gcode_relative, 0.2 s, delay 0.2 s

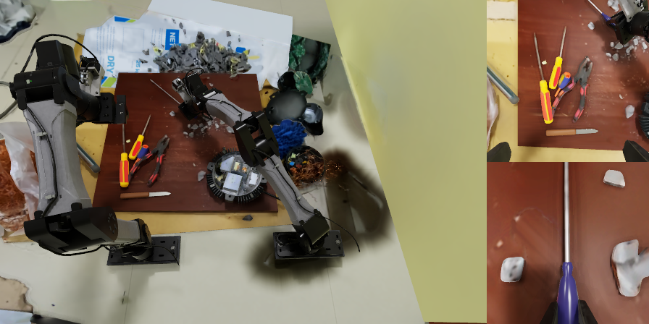R 541 152 20, 48 45 -75, 69 -72 0, 16. L 275 292 321, 48 0 -88, 1 -100 1, 92. Camera -190 -28 888, 49 -3 -87, -4 -100 2

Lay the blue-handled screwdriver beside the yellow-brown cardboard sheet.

T1 G91 G1 X0.4 Y-0.2 Z-0.1 A0.0 B0.0 C0.0 S12.1
